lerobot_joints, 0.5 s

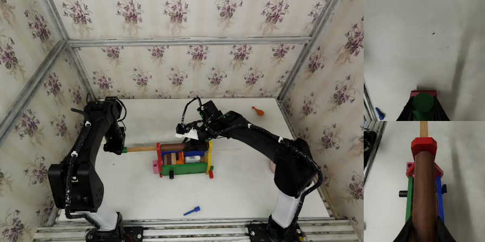R joints 34 106 88 -44 -38 -48, 300 35 171, -4 71 -70, 100 5 -1, 29. L joints -1 93 88 -84 -3 -95, 284 305 179, 1 4 -100, 100 6 2, 24. Camera -149 59 875, 64 -2 -77, -2 -100 0
{"right_j1.pos": 34.4, "right_j2.pos": 106.5, "right_j3.pos": 87.9, "right_j4.pos": -43.8, "right_j5.pos": -37.6, "right_j6.pos": -47.5, "right_grip.pos": 31, "left_j1.pos": -1.0, "left_j2.pos": 92.7, "left_j3.pos": 87.8, "left_j4.pos": -84.2, "left_j5.pos": -2.6, "left_j6.pos": -94.7, "left_grip.pos": 25}

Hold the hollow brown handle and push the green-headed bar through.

{"right_j1.pos": 34.9, "right_j2.pos": 106.4, "right_j3.pos": 87.6, "right_j4.pos": -42.9, "right_j5.pos": -37.3, "right_j6.pos": -46.9, "right_grip.pos": 17, "left_j1.pos": -5.0, "left_j2.pos": 94.0, "left_j3.pos": 88.6, "left_j4.pos": -84.6, "left_j5.pos": -0.9, "left_j6.pos": -98.1, "left_grip.pos": 11}
